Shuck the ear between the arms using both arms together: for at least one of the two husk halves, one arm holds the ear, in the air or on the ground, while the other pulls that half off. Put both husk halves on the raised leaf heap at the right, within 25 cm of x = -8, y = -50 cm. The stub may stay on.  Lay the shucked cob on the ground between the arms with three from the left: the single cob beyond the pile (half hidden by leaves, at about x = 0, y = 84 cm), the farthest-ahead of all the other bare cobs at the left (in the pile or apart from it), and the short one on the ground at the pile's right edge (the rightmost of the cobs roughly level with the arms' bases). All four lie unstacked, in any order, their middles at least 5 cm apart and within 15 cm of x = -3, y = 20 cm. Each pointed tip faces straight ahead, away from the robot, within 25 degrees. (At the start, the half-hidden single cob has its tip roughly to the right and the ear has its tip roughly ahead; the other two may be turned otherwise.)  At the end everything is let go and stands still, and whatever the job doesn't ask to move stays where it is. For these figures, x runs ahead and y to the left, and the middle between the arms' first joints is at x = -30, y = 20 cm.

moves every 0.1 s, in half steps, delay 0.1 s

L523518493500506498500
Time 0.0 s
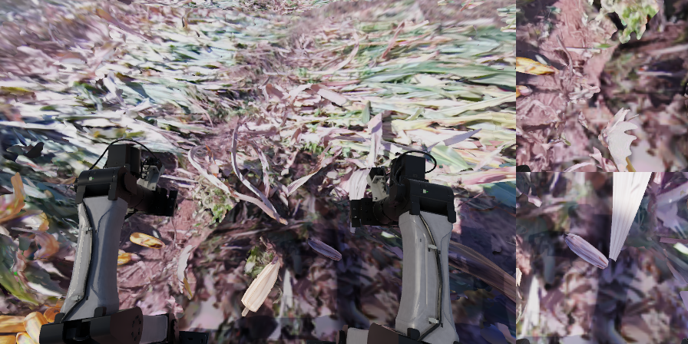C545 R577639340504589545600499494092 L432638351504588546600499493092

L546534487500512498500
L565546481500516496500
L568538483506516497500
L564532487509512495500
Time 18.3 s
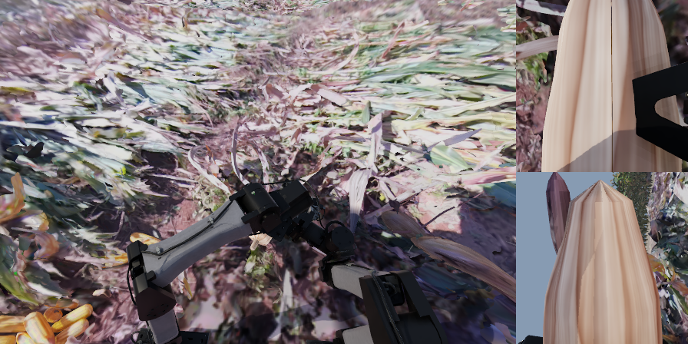C545 R515646353418478553480597509057 L509647345504583555586525456061

L500500498500500500520
L500500498500500500520
L500500498500500500513
R495502493496492502500
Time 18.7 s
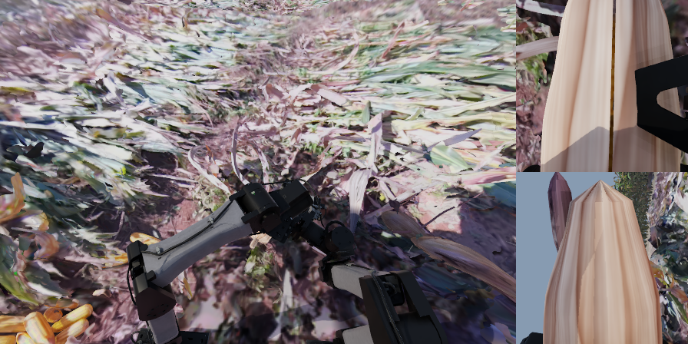C545 R516646354420477555480597512057 L509647345504583555586525456079

R495502491496492502500
R495500491496492502500
R493500491496492502500 L498478484500502496506
R493502491496492502500 L496454467503504490506
R495500493498494500500 L495432453504506484509
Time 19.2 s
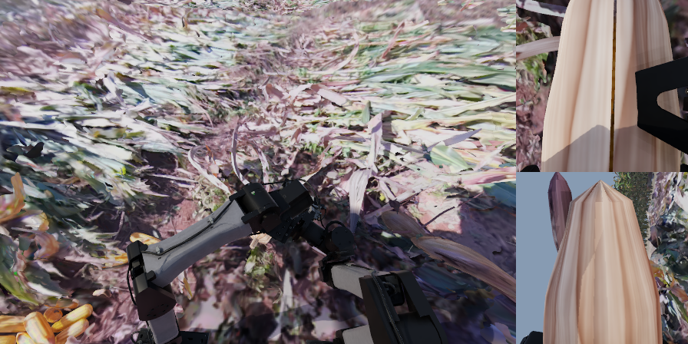C545 R516646354419477555480597511057 L510646345505583556587524456083

R498500496 L487418440504506484506
L475426453496504477505
L465444468487502474500
L461474490477502469500
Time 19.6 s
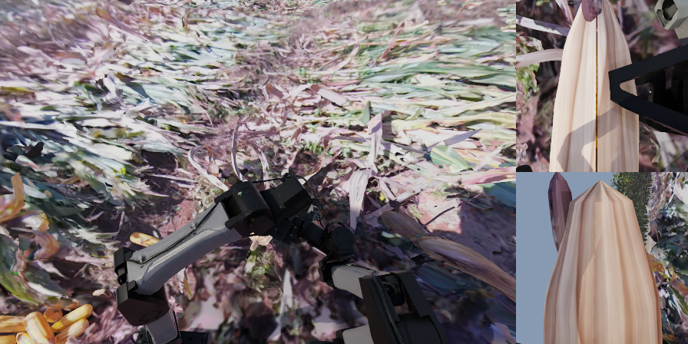C545 R515646353418478553480597510057 L511635339517580558588514454091

L463490506470502464500
L472502513466504462500
L491506511466510458500
L505508511469516454500
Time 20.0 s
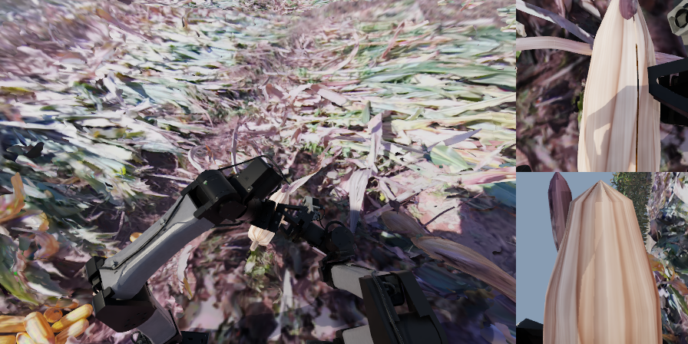C545 R515646353418478552480597510057 L504632342529583548591492459091

L511508509469518452500
L511502509472518449500
L515498508474520447500
L515498506476520445500
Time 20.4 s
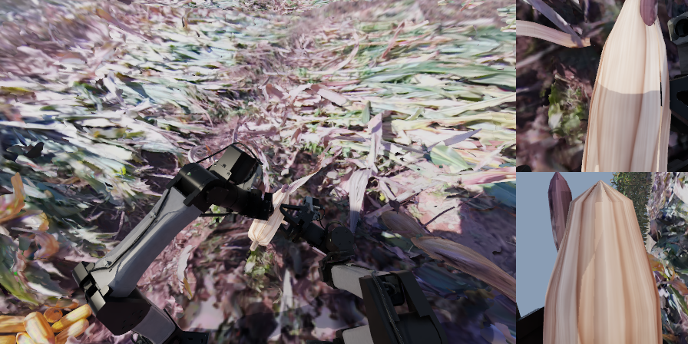C545 R515646353418478552480597510057 L501636347546582534587467464091

L517496506476522445500
L517494506478522443500
L517492506480522443500
L517494506480522443500
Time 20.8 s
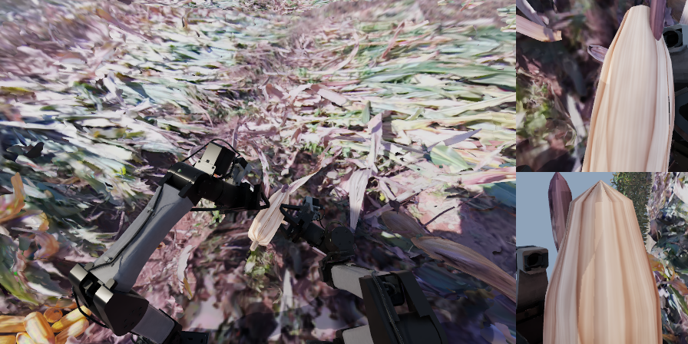C545 R515646353418478552480597510057 L500639351564574522576442471091

L516492504480520441500
L515494506481520439500
L515498506478518441500
L516490500485516454500
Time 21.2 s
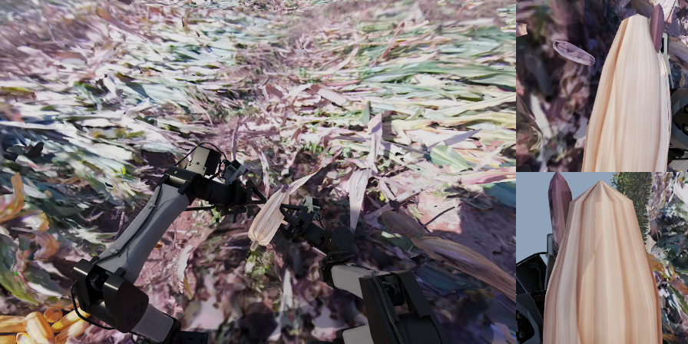C545 R515646353418478552480597510057 L499641354581558511559423477091

L516488502487516456500
L516494502487516458500
L509508505482514460500
L507512507480512462500
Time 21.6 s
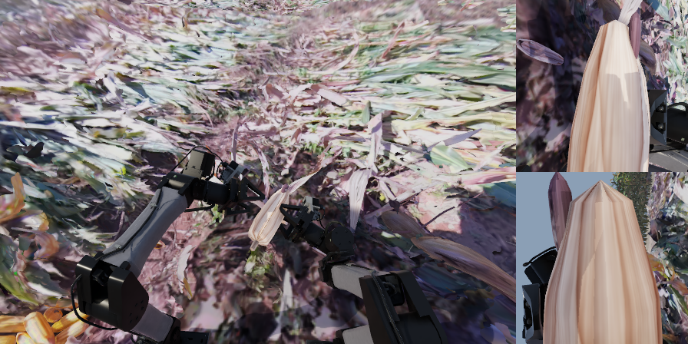C545 R515646353418478552480597510057 L501641355590543505543412481091

L507510507482512464500
L507506507484512464500
L506502505487512468500
L504500502493510475500
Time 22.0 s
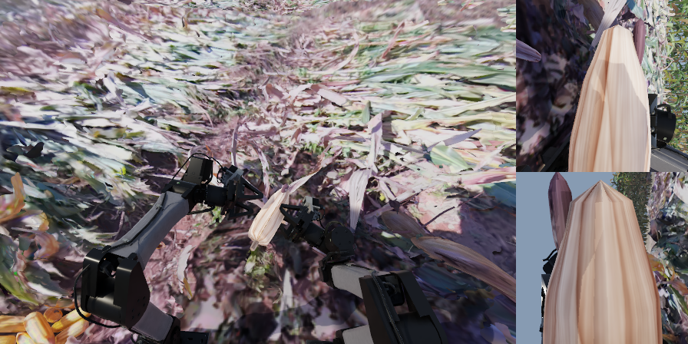C545 R515646353418478552480597510057 L501643356595530501530405488091

L502498500496510483500
L500498496497508488500
L498502496497508492500
L498506496497506494500
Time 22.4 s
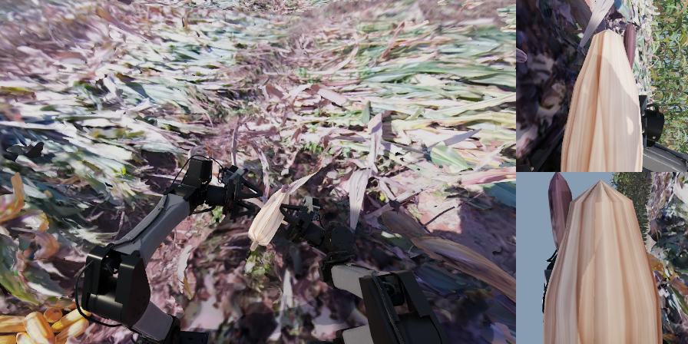C545 R515647353418478553480597509057 L502642357597524499524403489091

L499508494497506494500
L498508496496506496500
L498508496496504498500
L498504498
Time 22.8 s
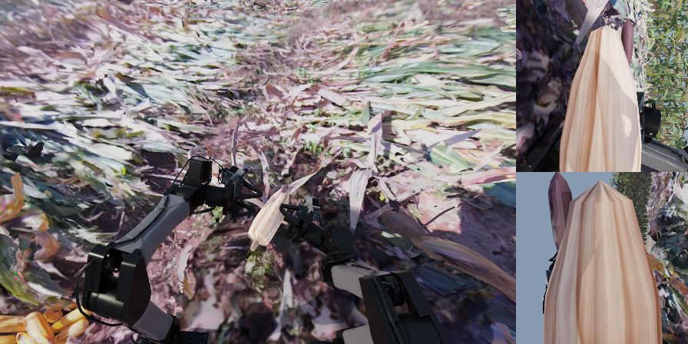C545 R515647353418478553480597509057 L502643357598522497521403490091

hold
hold
hold
hold
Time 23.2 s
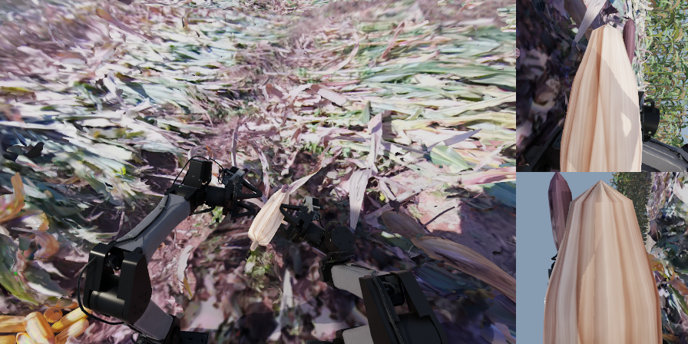C545 R515647353418478553480597509057 L502643357598521496520403491091

L525498493506502497500
L547494489509502495500
L554494486509500495500
L556484484510498497500
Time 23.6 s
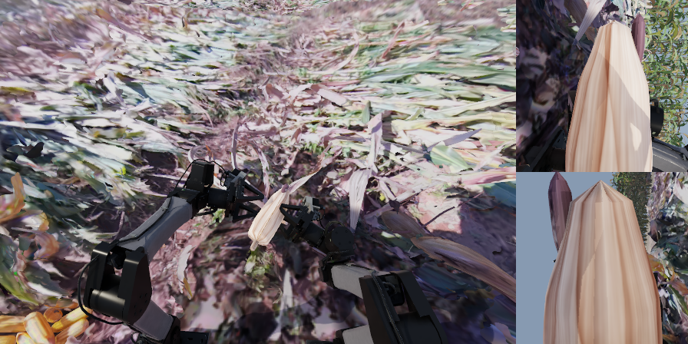C545 R515647353418478553480597509057 L504645356598520494519402491091

L543480491510494497500
L537478494510492497500
L525476497510492497500
L516474500510492499500
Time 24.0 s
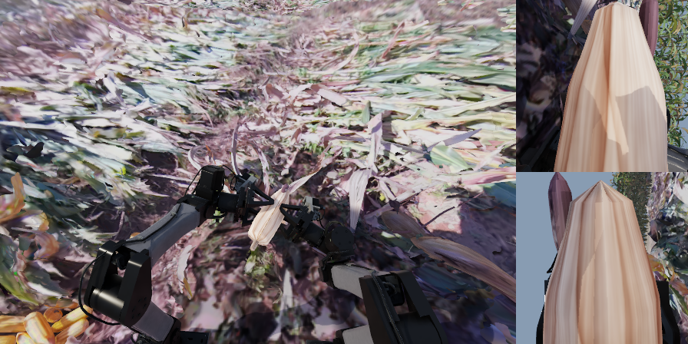C545 R515647353418478553480597509057 L511647353598519492518402490091

L510474503510492499495
L508474503510494499495
L508474501508494499490
L508474501508494499490
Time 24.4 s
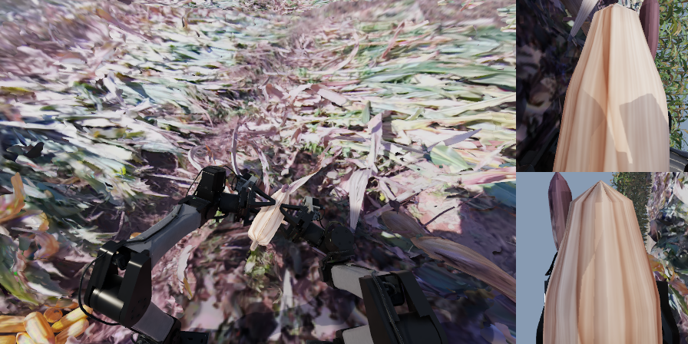C545 R515647353418478553480597509057 L512647353598519493519402490086

L506476501508496499490
L504482500506496499490
L502490504504498498490
L502490502504500498490
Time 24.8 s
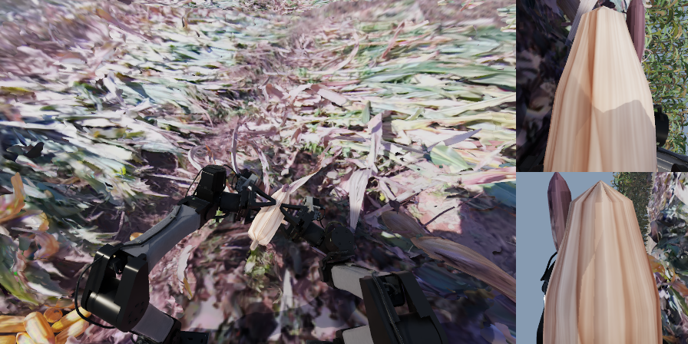C545 R515646353418477553480597510057 L512645353598520496519403488071

R496504500 L502488498504500498490
R496504498 L502488498504502496490
R496506500 L502488496504502496490
R498506500 L500490498504502496490
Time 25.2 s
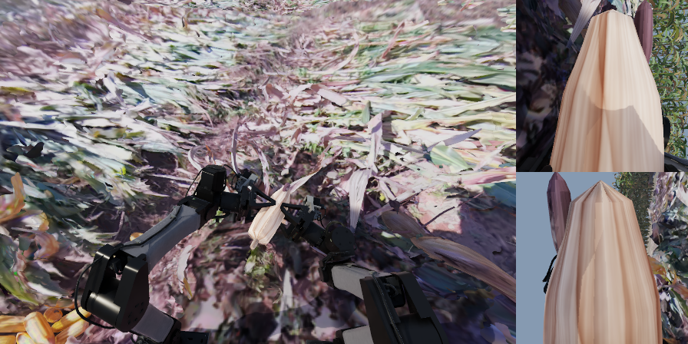C545 R516645353419477554479597511057 L512645354598520497520403489060

R496506500 L500490498504502498490
R496506500 L500492498504502498495
R496506498 L500492498504502498495
R498506500 L498490498504502498495
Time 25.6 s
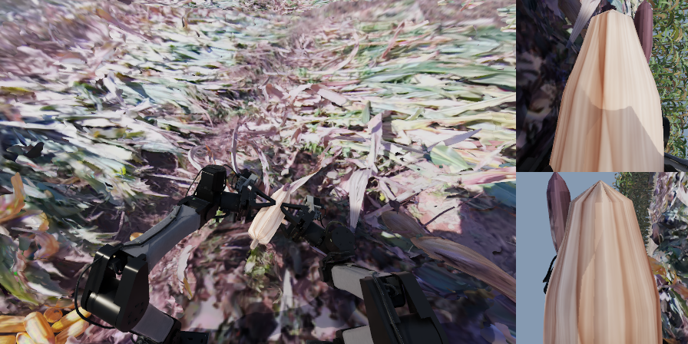C545 R516645353419477554479597511057 L512645354598520497520403489059

R498506500 L496488500504502498505
R498506500 L494488501
R498506500 L494486501
R498506500 L492486503
R498506500 L490484503
R498506500 L490482503
R500508500 L488482503
R500508500 L486482502
R500508500 L483482504
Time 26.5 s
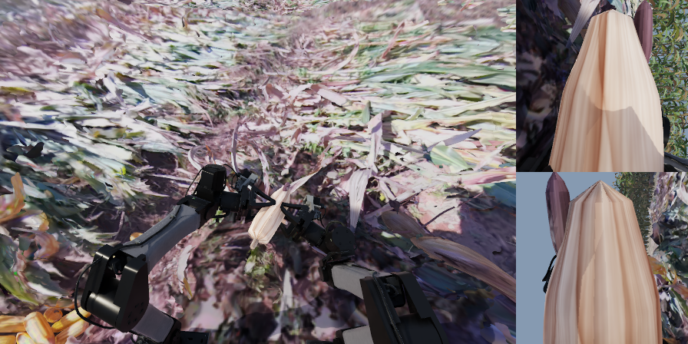C545 R516645353419477553479597511057 L512644354598520497520403488059

R498508500 L470476513
R500508502 L460474518
R500508502 L453472523
R502506502 L464484516
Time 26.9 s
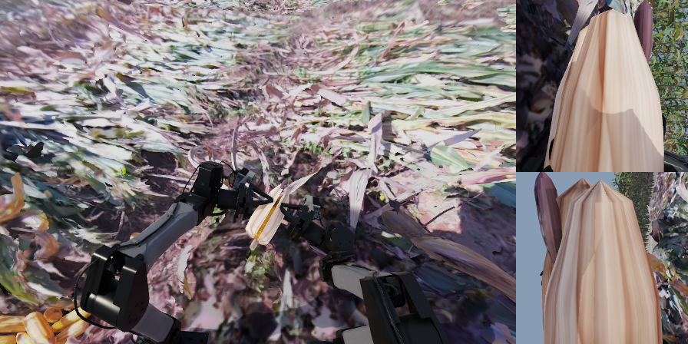C545 R515646353417478552480597510057 L509641355598519498519403484059

R504496502 L473512503488504503500
R506490501506504503500 L476532501479504506500
R504488500506504503500 L471532509479500506500
R504488500506504503500 L470532513479500506500
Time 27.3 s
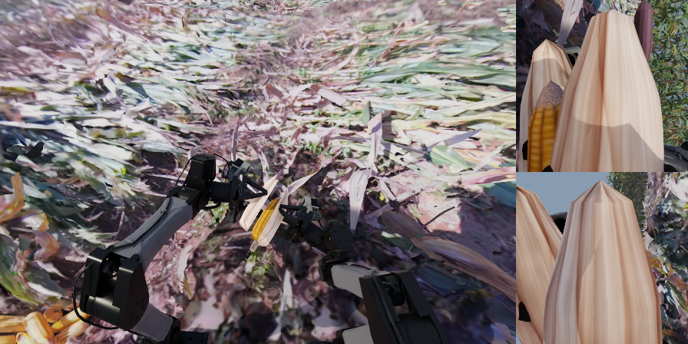C545 R515648353417480552481598507057 L506635357599516497515404477059

R504488500506504503500 L472536513477500507500
R506488501506504503500 L474538513475500507500
R504490500506504503500 L478544514473498507500
R502492500 L483552512471498507500
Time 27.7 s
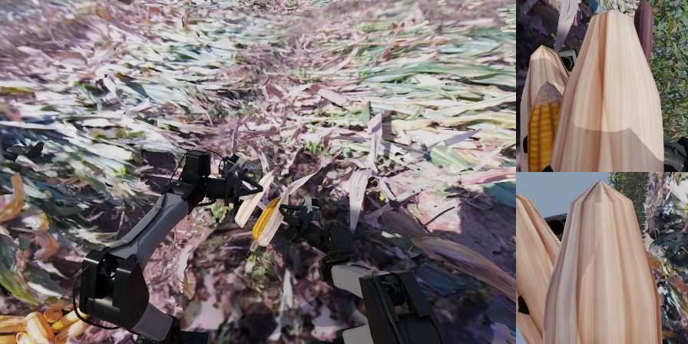C545 R515647353417479552480598508057 L503632357599516497515405474059

R502494500 L487554511471498507500
L489554511471498507500
L489554511471498507500
L489554511471498507500
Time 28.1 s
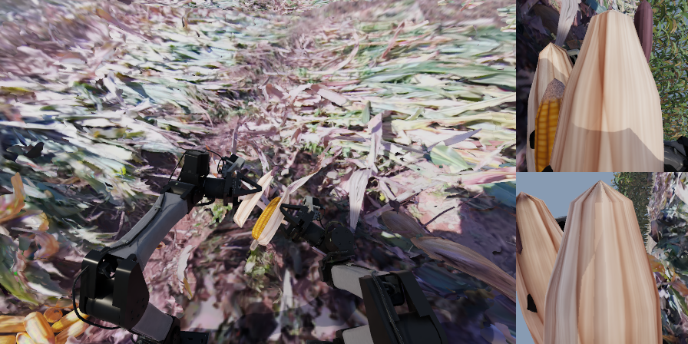C545 R515646353418477553480597510057 L503633358599516497515405474059

L491550509473498507500
L494536501479500506500
L497520494485500504500
L497508494492500503500
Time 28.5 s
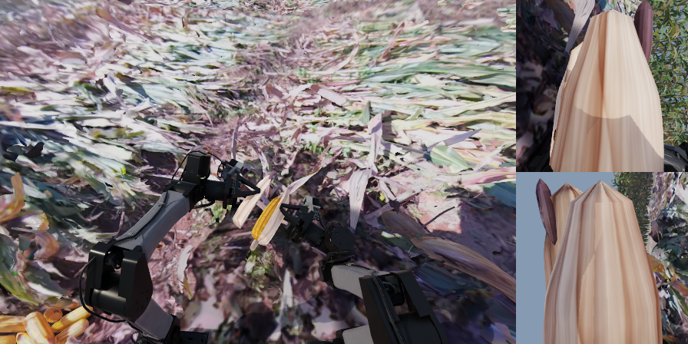C545 R515646353418477553480597510057 L502638360598518497517403482059

L498502496
hold
hold
L500496502
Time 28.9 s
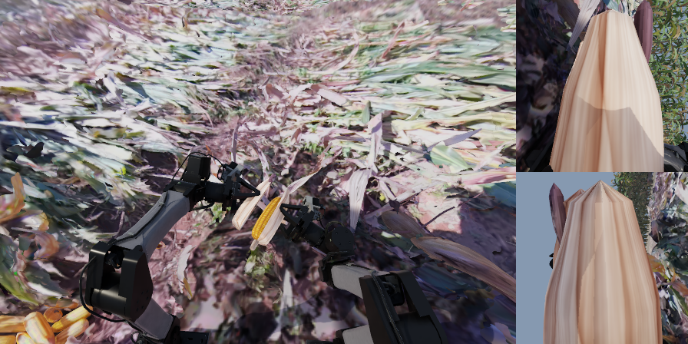C545 R515646353418477553480597510057 L501640359598519496519403487059

L500496502
L500496502
L500496502
L500496502
L500496502
L502496502
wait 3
L504528504501496506500
L507556509502490514500
L509584513504486523500
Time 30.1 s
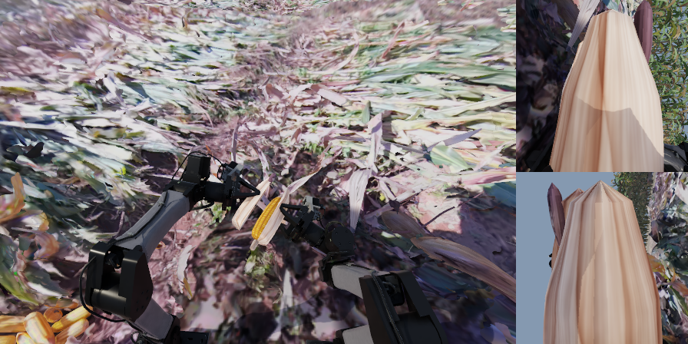C545 R515646353418477553480597510057 L501640359598520497519403486059

L508610515503482527500
L509618513505482531500
L509618513507482531500
L504614515510482533500
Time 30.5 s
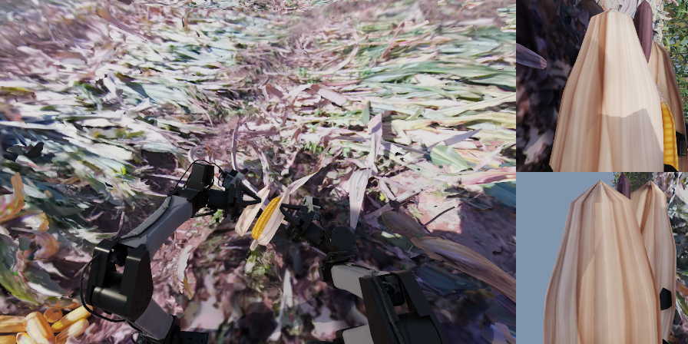C545 R515646353418477553480597510057 L501652360595530503531405488059

L502616514510482533500
L499618510510482533500
L495620508510482535500
L489618505512482536500
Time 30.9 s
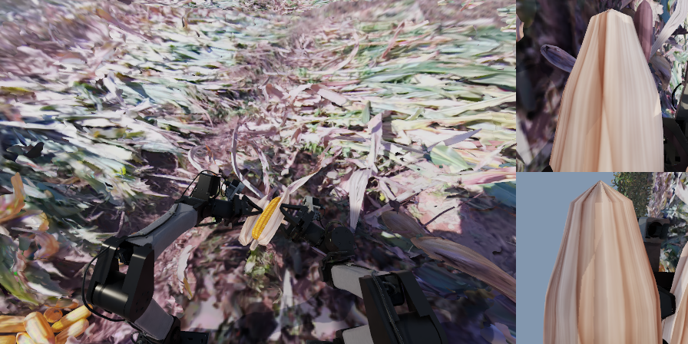C545 R515646353418477553480597510057 L501666361589544511545411489059

L487614505514482536500
L482612502514482538500
L478610502514482538500
L474608499516484538500
